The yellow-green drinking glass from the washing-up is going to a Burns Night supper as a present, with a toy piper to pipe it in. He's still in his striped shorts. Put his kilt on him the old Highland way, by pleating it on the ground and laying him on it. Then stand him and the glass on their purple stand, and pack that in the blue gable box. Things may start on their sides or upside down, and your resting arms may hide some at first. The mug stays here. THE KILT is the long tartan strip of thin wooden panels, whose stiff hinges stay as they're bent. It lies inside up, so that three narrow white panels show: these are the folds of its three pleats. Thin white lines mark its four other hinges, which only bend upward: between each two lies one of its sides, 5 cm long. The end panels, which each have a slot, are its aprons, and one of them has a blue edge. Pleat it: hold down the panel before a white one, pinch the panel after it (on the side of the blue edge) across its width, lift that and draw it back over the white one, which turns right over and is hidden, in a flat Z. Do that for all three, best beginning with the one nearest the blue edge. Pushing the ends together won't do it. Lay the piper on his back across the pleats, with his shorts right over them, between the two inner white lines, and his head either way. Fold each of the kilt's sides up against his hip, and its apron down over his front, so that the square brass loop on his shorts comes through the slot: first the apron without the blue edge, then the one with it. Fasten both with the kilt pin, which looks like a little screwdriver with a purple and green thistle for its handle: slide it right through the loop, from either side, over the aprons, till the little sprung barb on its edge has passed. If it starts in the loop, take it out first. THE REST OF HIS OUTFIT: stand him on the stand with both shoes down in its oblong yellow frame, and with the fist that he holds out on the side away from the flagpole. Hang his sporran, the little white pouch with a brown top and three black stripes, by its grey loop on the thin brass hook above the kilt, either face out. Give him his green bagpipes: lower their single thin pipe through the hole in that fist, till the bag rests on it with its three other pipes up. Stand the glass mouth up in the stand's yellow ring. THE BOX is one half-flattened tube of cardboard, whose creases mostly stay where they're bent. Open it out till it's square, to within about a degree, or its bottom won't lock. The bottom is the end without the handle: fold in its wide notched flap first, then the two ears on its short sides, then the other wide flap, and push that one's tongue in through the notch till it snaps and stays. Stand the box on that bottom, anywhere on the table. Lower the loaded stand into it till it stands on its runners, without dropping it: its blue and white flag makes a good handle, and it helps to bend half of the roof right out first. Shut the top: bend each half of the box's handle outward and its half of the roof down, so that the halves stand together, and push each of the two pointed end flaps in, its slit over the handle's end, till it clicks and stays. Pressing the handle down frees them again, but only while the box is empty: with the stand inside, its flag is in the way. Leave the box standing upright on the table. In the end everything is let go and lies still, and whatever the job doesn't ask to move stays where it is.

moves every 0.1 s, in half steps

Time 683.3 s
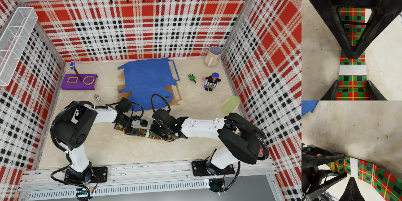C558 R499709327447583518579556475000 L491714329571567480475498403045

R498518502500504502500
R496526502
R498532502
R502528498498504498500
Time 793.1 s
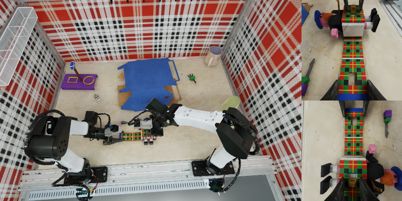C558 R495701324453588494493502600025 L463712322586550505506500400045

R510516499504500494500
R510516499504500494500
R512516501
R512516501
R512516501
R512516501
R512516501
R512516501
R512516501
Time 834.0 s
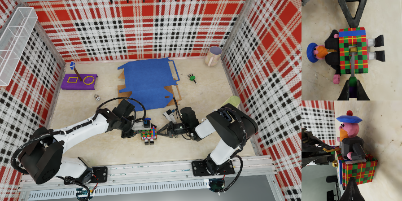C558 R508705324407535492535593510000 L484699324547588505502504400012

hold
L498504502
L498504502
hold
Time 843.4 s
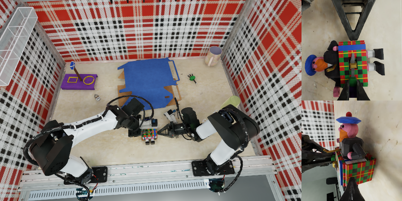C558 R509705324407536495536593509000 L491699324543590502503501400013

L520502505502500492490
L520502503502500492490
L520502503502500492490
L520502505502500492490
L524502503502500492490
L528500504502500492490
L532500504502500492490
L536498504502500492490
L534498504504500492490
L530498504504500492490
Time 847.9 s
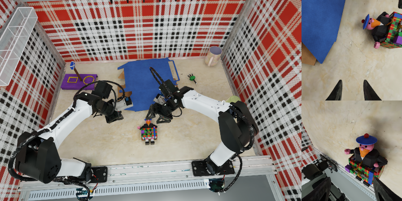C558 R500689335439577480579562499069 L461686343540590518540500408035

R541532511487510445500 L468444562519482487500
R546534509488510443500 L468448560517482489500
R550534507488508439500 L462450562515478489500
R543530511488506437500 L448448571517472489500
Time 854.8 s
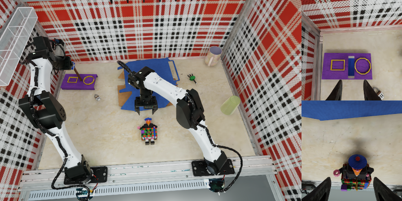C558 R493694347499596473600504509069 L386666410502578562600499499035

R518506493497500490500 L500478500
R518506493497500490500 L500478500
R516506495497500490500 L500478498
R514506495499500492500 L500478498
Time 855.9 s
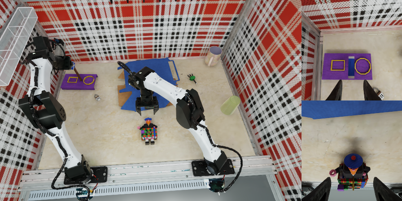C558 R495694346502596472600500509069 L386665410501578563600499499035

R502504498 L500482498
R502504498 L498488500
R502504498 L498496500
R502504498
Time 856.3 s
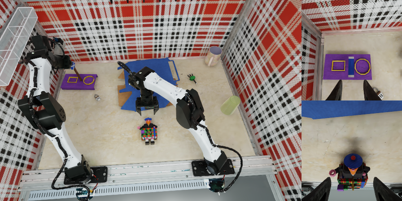C558 R495694346503596472600500509069 L386663409501577564600500499035

R502504498
R502524498500498500500 L499508520504502502500
R502542496500494502500 L498516540506502502500
R498550494502494504500 L500538540504502502500
R488538499505494508500 L500566536498502500500
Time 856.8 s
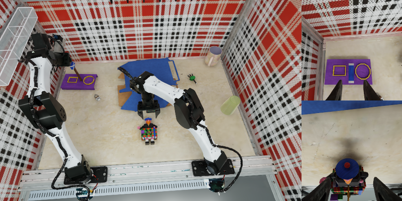C558 R498702344507595468599496510069 L386660413500573568600502498035

R480522505509494511500 L499588524488502497500
R480514507509498511500 L493602518484496495500
R482514505509502509500 L489600515484494495500
R484510503507502508500 L491586513488494497500
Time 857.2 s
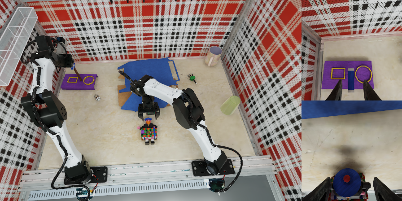C558 R498707344506595469599496509069 L386666415501574568600501498035

R484508503507502508500 L491580511488494499500
R484504505507502508500 L493580512488496499500
R484502503507502508500 L493580510488496499500
R484496503507500508500 L494578506486496497500
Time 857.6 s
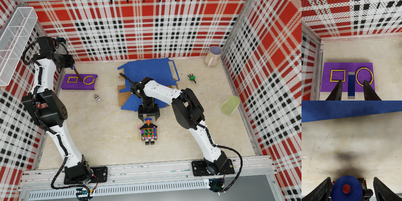C558 R498710344506595469600497509069 L386667417500573568600501499035

R484490503507500508500 L494574504486496497500
R488484503506498506500 L494562500488498497500
R492480503506498506500 L494554498488500499500
R494478504504498506500 L496548494488502497500
R496478504504498506500 L496548494488502497500
R494478502504498506500 L496548494488502497500
R494478502504498506500 L496548494488502497500
R492478500504498506500 L496548494488502497500
R494478502504498506500 L496548494488502497500
R494478500504498506500 L496548494488502497500
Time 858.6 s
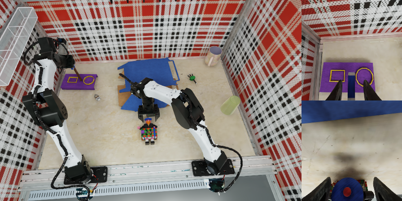C558 R498711344506595470600497509069 L386669417500574568600501499035

R494478502504498506500 L498548494488502497500
R492478500504498506500 L500542494490502497500
R492478500504498506500 L500530494492500500500
R492478500504498506500 L500518496
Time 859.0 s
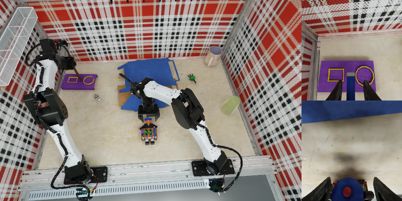C558 R498711344506595470600497509069 L386672417501575566600500498035

R494478502504498506500 L498516496
R494478502504498506500 L496516496
R494478502504498506500 L496516496
R494478502504498506500 L498516496
R494478502504498506500 L498516496
R494480502504498504500 L498516496
R496486500 L498516496
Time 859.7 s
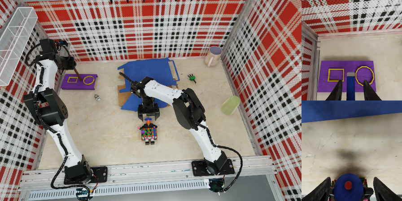C558 R497708344504596471600499509069 L386672417501575566600500498035

R498494500 L498516496
L498516496
L498514496
L498512498
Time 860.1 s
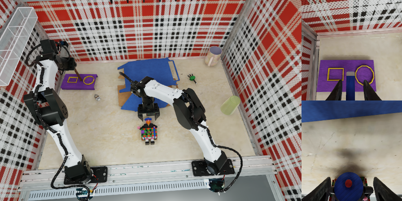C558 R497708344504596471600499509069 L386674417502576565600499498035

L498506498
L496502498
hold
hold
hold
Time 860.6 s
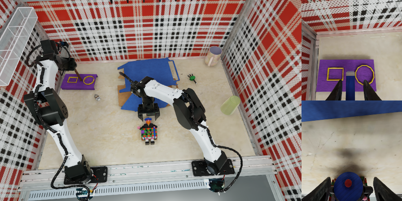C558 R498708344504596471600499509069 L386674417502577564600499498035

R498498500500500502460 L498500500500500500465
R498500502500500502460 L498500500500500500465
R498500502500500500476 L498500500500500500486
R498500502500500500486 L500498500500500500489
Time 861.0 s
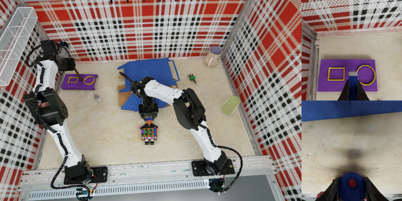C558 R497708344504596471600499509042 L386675416501577564600500498012

R500500502500500500486 L500498500500500500489
R498498502500500500486 L500498500500500500489
hold
hold
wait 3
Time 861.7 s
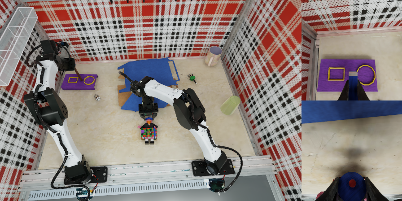C558 R497708345504596472600499510042 L386675416501577564600500498012

hold
R500502496
R502504496
R502504496
R502504496
R502502496
R502504496
R502504496
R501474488494502502490 L496452500508500502490
R499446480488502503490 L492406500514500505490
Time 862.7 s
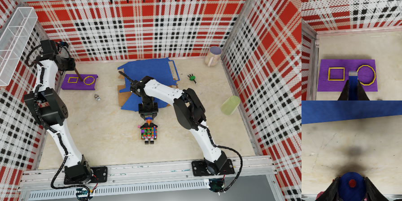C558 R497706345504596472600499510042 L386674416502578563600500498012

R501420484490502505490 L499390490516502503490
R507404486494502506490 L503380488520504503490
R521418487506498504490 L512402465520498503490
R529430488520496505490 L524410437518492505490
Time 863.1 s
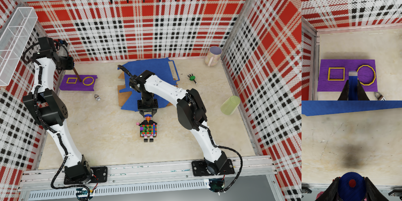C558 R497696344502596473599501510042 L388671411502580560600499498012

R529448490524494503490 L524408441522490507490
R532462500530494506490 L521396445530488508490
R524474507534494508490 L521396455534490508490
R525480512538494508490 L527408450532490506490
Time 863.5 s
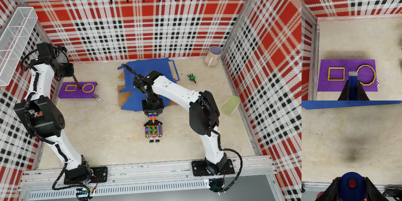C558 R503690342502599484599500513042 L391668397499582558600500501012

R523474517541494511490 L529414446530490506490
R519468519545494513490 L529416446530490506490
R517468521543494515490 L527420446530490506490
R517470523543494515490 L526426443528490504490
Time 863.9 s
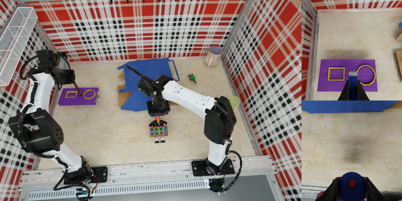C558 R509685341498600501599502517042 L396666384497582558600500504012

R514470525541496515490 L526434441526490504490
R514472525541496515490 L526442439522490503490
R504476524535496512490 L521446457522492503490
R506472524537496512490 L523448455520492503490
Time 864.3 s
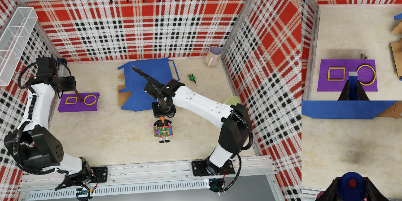C558 R513682341494599514598503520042 L400663373495581559600501507012

R508470527541496515490 L523452445520492501490
R512468525543496515490 L528456434518490501490
R516460527547496517490 L533456428518490501490
R512454533549496519490 L536456430518490501490
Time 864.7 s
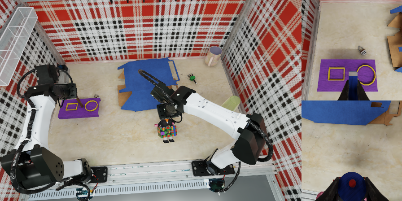C558 R519678339490596527597503524042 L405661361494580559600502509012

R510458535547496517490 L534462438518490501490
R510454537551496517490 L540468440516488501490
R510452537553498519490 L544472443516486499490
R506454536549498519490 L541474452516486499490
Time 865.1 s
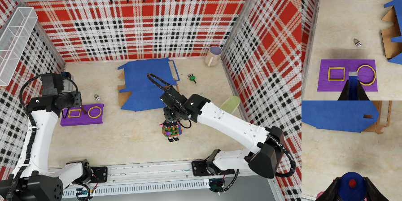C558 R524675339485590542596503528042 L413660350493580560600502510012

R509448541553500519490 L545476455516486499490
R513444547555500521490 L549478459514486499490
R511446547553502519490 L544480467514486499490
R511438545555502521490 L548482471514484497490
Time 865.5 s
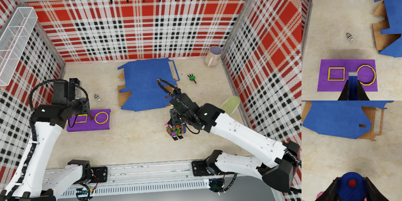C558 R529671338479581554594502533042 L424659342493580560600502508012

R509432547557502522490 L552484475516482497490
R509436545555502521490 L549486479516482497490
R509430545555504523490 L553482487516482495490
R507428545555504523490 L554476495518478495490
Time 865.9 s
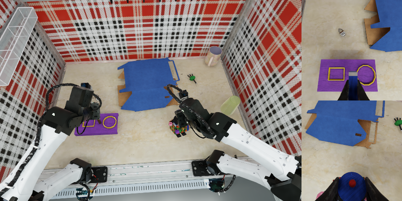C558 R534668338474571565593500537042 L436660337493580559600503507012

R509424545557502526490 L562472502520478495490
R506420540556500528490 L568470506520478493490
R500416536556496530490 L566466508523478491490
R492414532554492531490 L564466508523478489490
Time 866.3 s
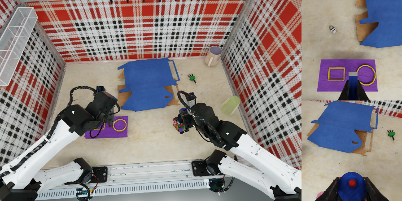C558 R538665339469559575592498540042 L450662334492581559600505506012

R494410532556492532490 L566468504523478491490
R500406530558492532490 L568470504523478491490
R502400530558492532490 L568472504521480491490
R494406530550496529490 L568472504521480491490
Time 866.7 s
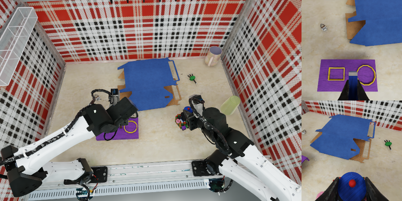C558 R542662339463546581590498543042 L464662332492580559600505507012

R482412529542496527490 L566472502521482491490
R478420529535498524490 L566474502521484491490
R482428529531502522490 L568474500521484491490
R488428531529506522490 L568474500518484493490
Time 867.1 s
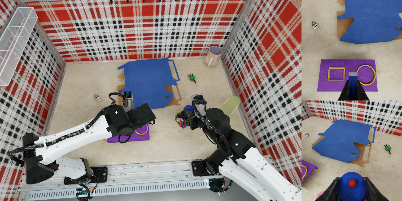C558 R542660339461543581589497545042 L478663330491580560600504509012

R490428533529510520490 L568474502518486493490
R490428533529510522490 L568478502518486493490
R492424534531510522490 L566480500518486495490
R492422532531508524490 L560478500518488495490
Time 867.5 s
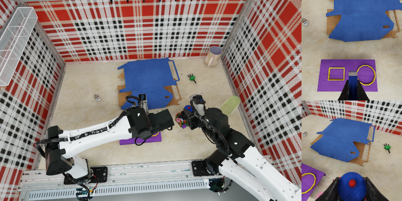C558 R542661340462544581590496544042 L492665328491579560599503510012

R490422531531508524490 L550484505519490491490
R490420529531508524490 L537488510519490487490
R490420529531508524490 L513500515518490493490
R490420531531508524490 L503508514518492497490
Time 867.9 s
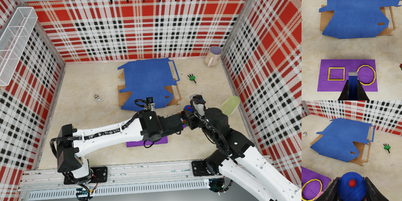C558 R542661340462544581590496544042 L498668327491579560599502512012

R490420531531508524490 L497504514518492497490
R490420529531508524490 L491510511516494499490
R490420529531508524490 L493510514516494499490
R490420529531508524490 L493506514516494499490
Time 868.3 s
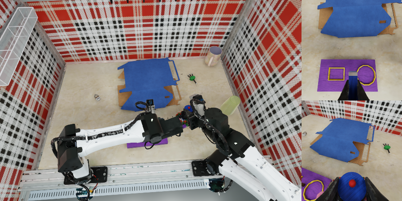C558 R542661340462544582590496544042 L498672327491579560599502512012

R490420529531508524490 L495502514516494497490
R490420529531508524490 L495500514516494497490
R488422529531506524490 L493504514516494497490
R488424527529504524490 L491504511516494499490
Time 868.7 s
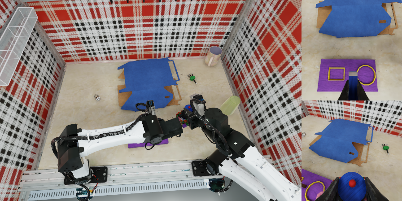C558 R542661340463543582590495543042 L499674327491578561599501513012

R486424527529504524490 L489502511514494499490
R486426525529504524490 L490498507512496501490
R484426525529504524490 L484500505506496502490
R488426525529504524490 L480502501502498504490
R488426525529504524490 L482502501
R488426525529504524490 L484502499
R486426525529504524490 L486502499
R486426525529504524490 L486502499
R486428525529504524490 L486502499
R488428525527504522490 L486502499
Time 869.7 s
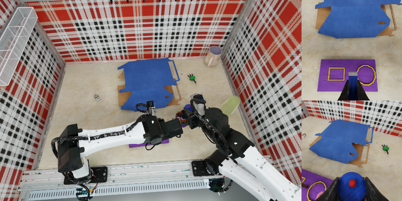C558 R542660340463542583590495543042 L499674327492578562599500513012

R488428525527504522490 L484502499
R488428525527504522490 L486502499
R488428525527504522490 L486500501
R488428525527504522490 L488500501
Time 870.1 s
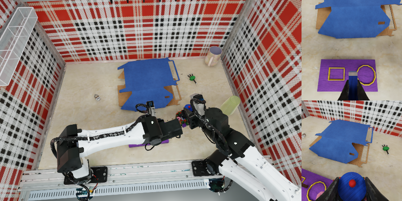C558 R542660341463543583590495543042 L499674327492577563599500513012

R486428525527504522490 L488500501
R487428523527504522490 L488500501
R488428525527504524490 L488500501
R488426525529504524490 L488500501
R488426525529504524490 L488500501
R487426523529504524490 L488500499
R487426523529504524490 L490500499
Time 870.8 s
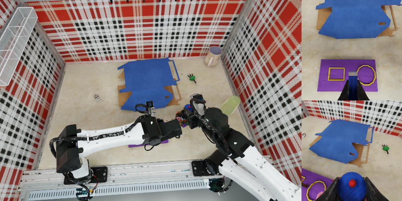C558 R542661341463543583590495543042 L499674327492577563599500513012

R488426525529504524490 L492500500
R488426525529504524490 L492500500
R488426525529504524490 L492500500
R489428523527504524490 L492500500
R489428523527504524490 L492500500
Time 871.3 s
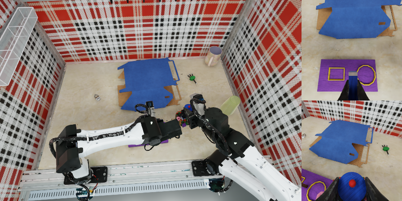C558 R542660341463542583590495543042 L498674327492577563599500513012

R487430523527504522490 L494500500
R487430521527504522490 L494500500
R489432521527504522490 L494500500
R489432521525504522490 L494500500
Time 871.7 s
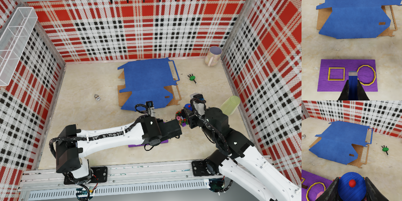C558 R542660341463541583590495542042 L498674327492577563599500513012

R489434521525504522490 L494500500
R489434521525504522490 L494500500
R489434521525504522490 L494500500
R489434521525504522490 L494500500
R489434521525504522490 L496500500
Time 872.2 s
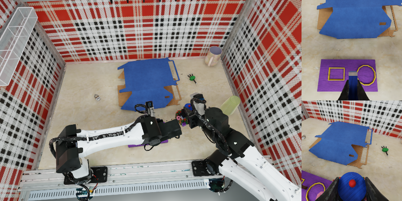C558 R542659341463540584591495542042 L498674327491577563599500513012

R489436519523502521490
R489442517521502519490
R491450515519500517490
R491454513517500515490
